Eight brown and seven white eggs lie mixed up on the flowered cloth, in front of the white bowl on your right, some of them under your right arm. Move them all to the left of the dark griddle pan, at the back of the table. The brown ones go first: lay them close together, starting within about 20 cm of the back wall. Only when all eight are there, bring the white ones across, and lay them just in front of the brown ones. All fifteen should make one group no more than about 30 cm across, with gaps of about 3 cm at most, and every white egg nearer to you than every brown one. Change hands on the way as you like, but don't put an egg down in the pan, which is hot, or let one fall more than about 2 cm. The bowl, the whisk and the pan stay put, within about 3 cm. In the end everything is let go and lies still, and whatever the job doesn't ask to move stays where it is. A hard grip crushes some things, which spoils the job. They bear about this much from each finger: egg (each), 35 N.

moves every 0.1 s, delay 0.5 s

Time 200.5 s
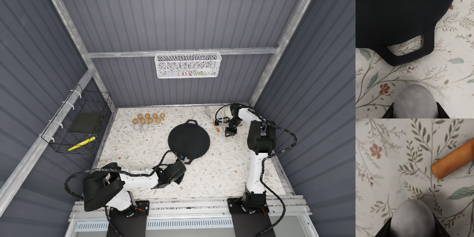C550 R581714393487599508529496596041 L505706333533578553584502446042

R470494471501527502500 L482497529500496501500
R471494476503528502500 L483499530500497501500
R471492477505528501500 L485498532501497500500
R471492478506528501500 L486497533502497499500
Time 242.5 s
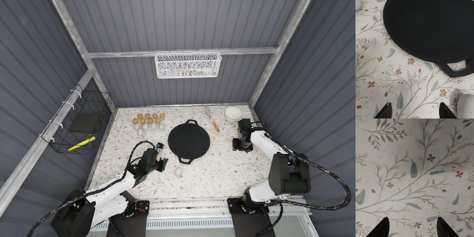C550 R591703361515597517598487489054 L482695344537568563589492456054

R538500524505490500500 L511510478500501500500
R526499519505492500500 L505508486
R523499517505492500500 L505506489501498500500
R520499515505493501500 L504506490500498500500
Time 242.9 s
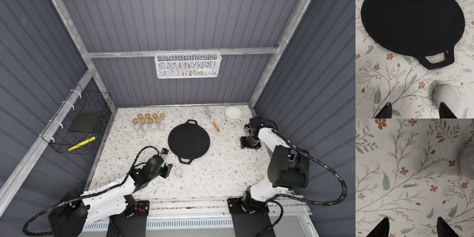C550 R603704365514597518599487494054 L489695337543566561586490451054

R522500516504494501500 L505507488500500500500
R521501513504496501500 L503508491
R516501511503497501500 L501508494
R512501510503497501500 L500509495
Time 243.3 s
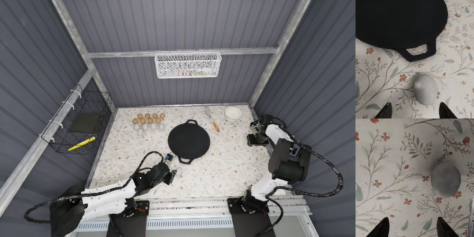C550 R615704370513597520599487500054 L495696329547566559583489446054

R512500509503498501500 L499508496
R511500508503498501500 L499507496501499502500
R511501507503498501500 L500506496
R511501507503499501500 L500505496
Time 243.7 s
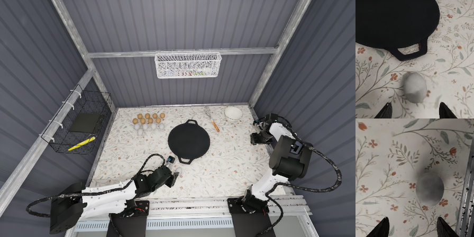C550 R621704373512597522599487504054 L497695326549565558582488444054

R510501506 L499506497
R507501506 L498505499
R505500505 L497505501
R503500505 L497505501
